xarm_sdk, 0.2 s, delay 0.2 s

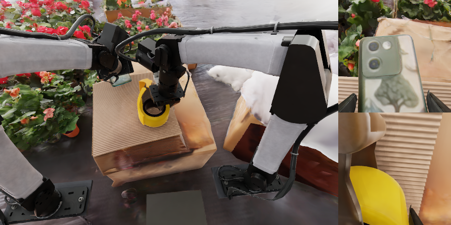R 257 -44 353, 8 5 -100, 23 -97 -3, 30. L 442 134 374, 71 9 -70, 20 -98 8, 82. Camera -77 -1 790, 57 -11 -82, -11 -99 5
right.set_servo_cartesian([256.5, -43.7, 352.5, -178.1, -4.9, 13.3])
right.set_gripper_position(278)
left.set_servo_cartesian([442.3, 133.7, 374.4, 173.4, -45.4, 16.1])
left.set_gripper_position(764)

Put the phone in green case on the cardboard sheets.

right.set_servo_cartesian([255.1, -47.3, 340.5, -179.9, -3.8, 13.4])
right.set_gripper_position(0)
left.set_servo_cartesian([375.6, 148.7, 368.5, 170.8, -44.4, 12.5])
left.set_gripper_position(394)
